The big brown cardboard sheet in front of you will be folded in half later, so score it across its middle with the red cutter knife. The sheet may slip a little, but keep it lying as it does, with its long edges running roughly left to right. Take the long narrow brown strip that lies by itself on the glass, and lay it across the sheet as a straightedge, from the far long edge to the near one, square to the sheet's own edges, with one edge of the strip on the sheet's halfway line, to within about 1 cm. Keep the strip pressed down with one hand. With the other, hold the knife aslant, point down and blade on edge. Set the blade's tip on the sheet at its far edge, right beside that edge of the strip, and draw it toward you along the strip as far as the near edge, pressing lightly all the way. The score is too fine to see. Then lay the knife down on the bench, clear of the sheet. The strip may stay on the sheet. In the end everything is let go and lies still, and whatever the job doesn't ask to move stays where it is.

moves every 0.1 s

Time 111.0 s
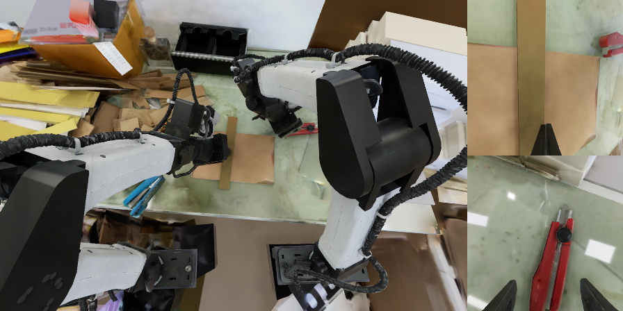C567 R546630334562576519532497405064 L499637311557578527582443493000

R511484503504502492500
R510484503503502492500
R509486503503501493500
R506490502502501495500
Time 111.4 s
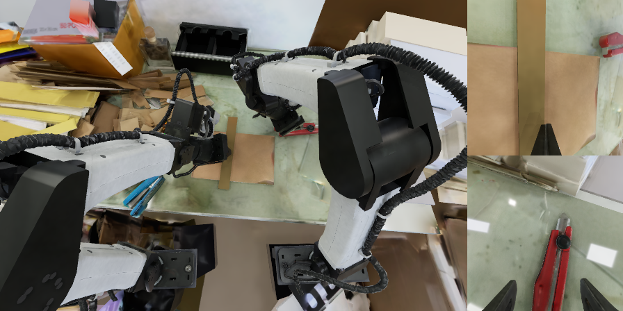C567 R548627334566573520531498405064 L499637311557578527582443493000

R505495500501500497500
R502497500
hold
hold
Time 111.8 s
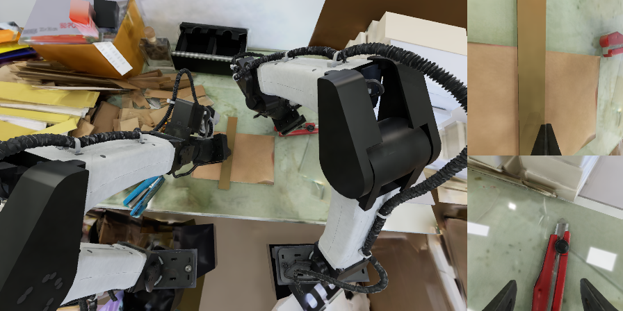C567 R549626334568571520531498405064 L499637311557578527582443493000

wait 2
R505508497500508503500
R510516493501516505500
R511526491500522506500
R512535489498526507500
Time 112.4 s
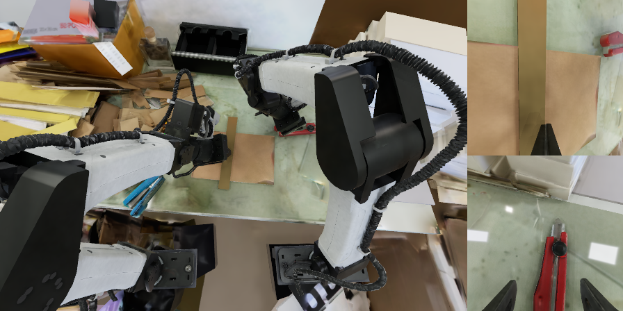C567 R551629334569572514519501402064 L499637311557578527582443493000

R509536496498518506500
R505533502499509505500
R502527502499503504500
R500525503500501504500
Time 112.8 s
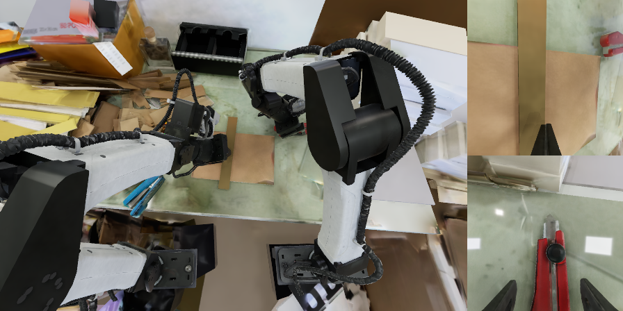C567 R554636334569572506509500400064 L499637311557578527582443493000

R499524501500501503500
R500524498499501503500
R501523495497501503500
R501522494497501503500
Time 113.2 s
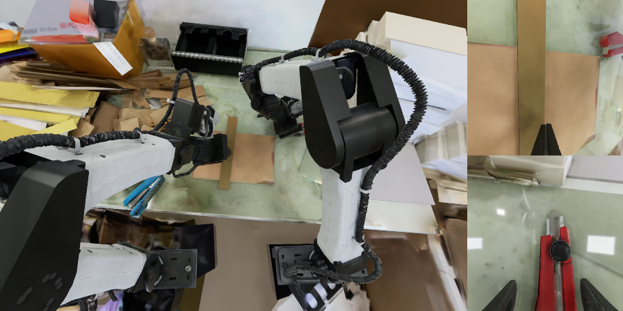C567 R553639335569572507509501400064 L499637311557578527582443493000

R501519494497501502493
R501518493496501502493
R501517494497501502460
R501516494497501503460
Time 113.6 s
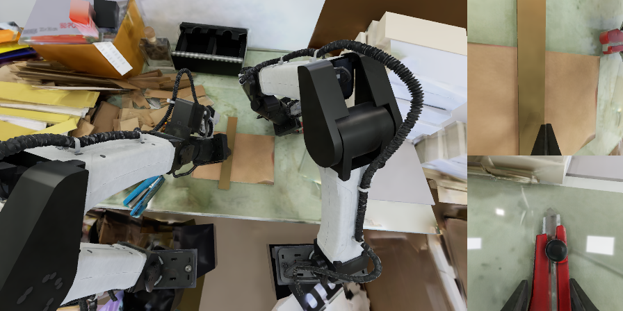C567 R554640335569572506509500400041 L499637311557578527582443493000

R501515494497501503460
R501515494497501503460
R501514494497501503460
R502501490495501502490
R504489486492501501490
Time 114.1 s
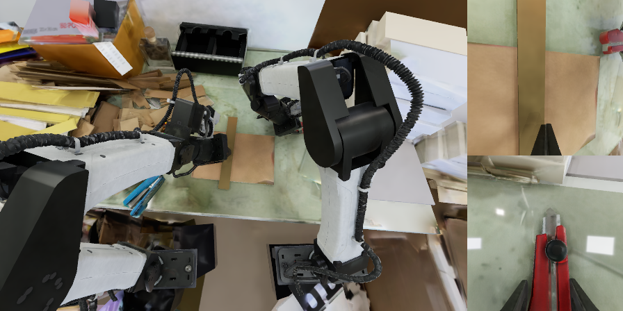C567 R554640334569572506509500400041 L499637311557578527582443493000

R498487491495499508490
R492485497499496516490
R487477498502494524490
R482470499505493528490
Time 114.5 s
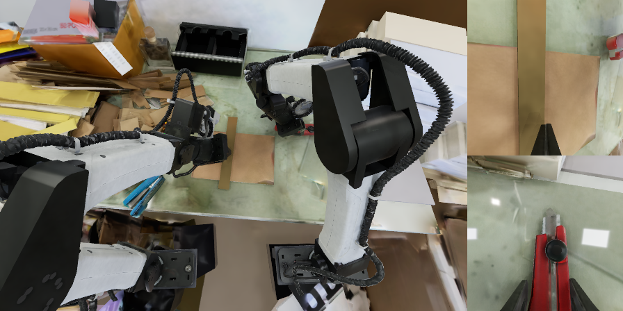C567 R553637332560580505511498401041 L499637311557578527582443493000

R478464498507493529490
R476463496509493529490
R474466492509493528490
R472468491509493528490
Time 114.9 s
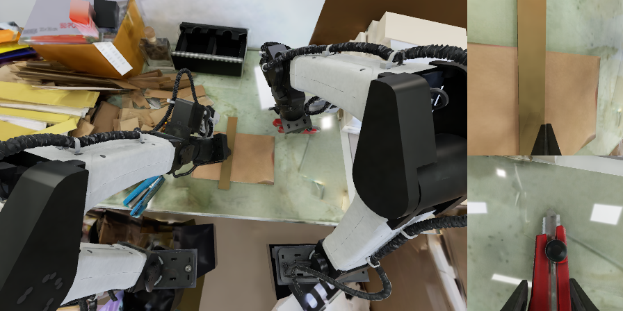C567 R548628328537592511514506401041 L499637311557578527582443493000

R469470492510493528490
R467472493510494529490
R465473494511494529490
R463474496512494530490
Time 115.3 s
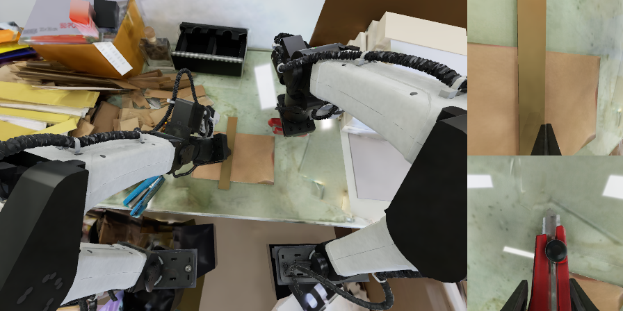C567 R541622323514598517515515402041 L499637311557578527582443493000

R461475497513493531490
R459475498514493532490
R458475500515493532490
R457474502515493532490
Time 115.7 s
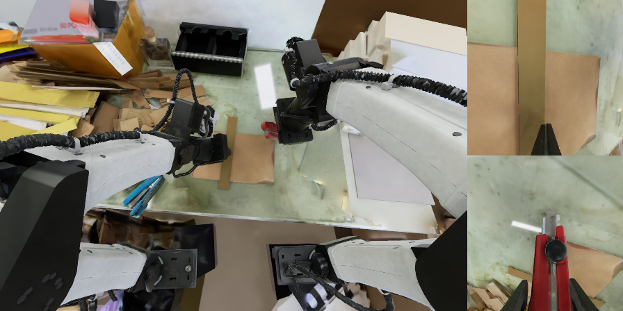C567 R533620318489597522514523404041 L499637311557578527582443493000

R456473504516493532490
R456473506517493533490
R455472507517494534490
R455471509518494534490
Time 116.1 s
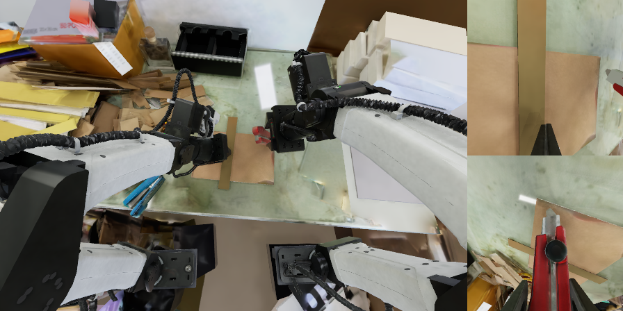C567 R524620315465590527510532406041 L499637311557578527582443493000

R459474510517495531490
R464477509516495528490
R470479509514495524490
R474479508512496521490
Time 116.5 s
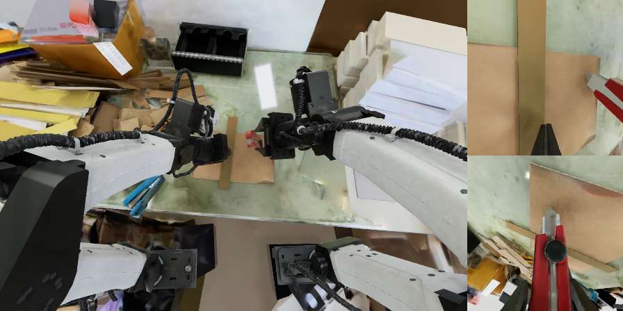C567 R518622313449580531505538408041 L499637311557578527582443493000

R476482507511495518490
R479483506510495516490
R479483507510495516490
R478483507510495517490
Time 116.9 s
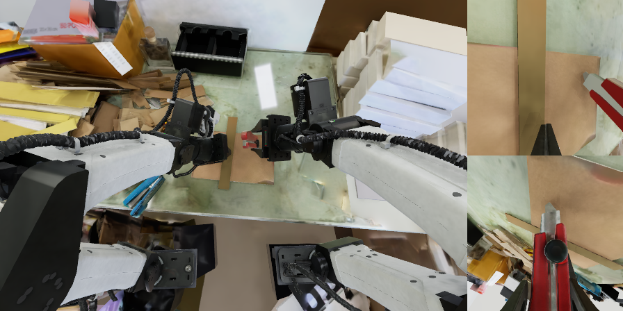C567 R515622313442575533502541409041 L499637311557578527582443493000

R477484507510494518490
R477484507510494518490
R480484507509494516490
R483483507507495513490
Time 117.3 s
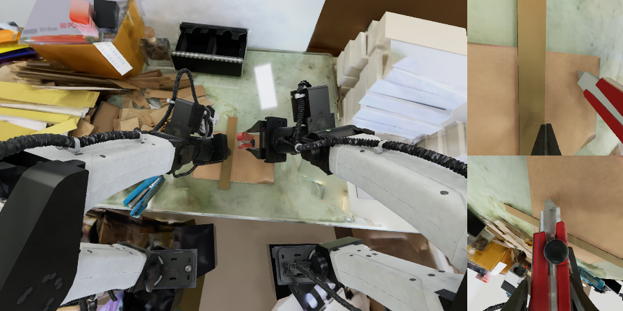C567 R512622314436568534499544410041 L499637311557578527582443493000

R486483506507496511490
R488484505506496509490
R489484505506496508490
R490484505506496508490
